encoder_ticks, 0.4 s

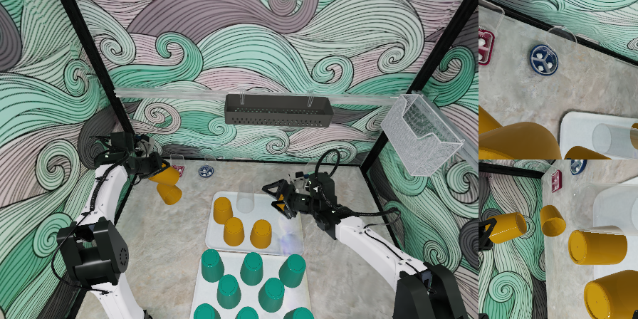R joints 20 94 65 -1 -38 60, 395 -51 214, 44 81 -39, -2 -43 -90, 91. L joints 14 111 106 -47 34 -12, 504 333 228, 62 -43 -65, 2 -83 56, 13. Camera -46 39 852, 69 3 -72, 5 -100 1
2274,3113,2786,2034,1617,2735,91,2209,3316,3252,1514,2437,1917,13

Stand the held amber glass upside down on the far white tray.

2316,3063,2670,2316,1607,2959,92,2174,3244,3171,1552,2578,1777,0
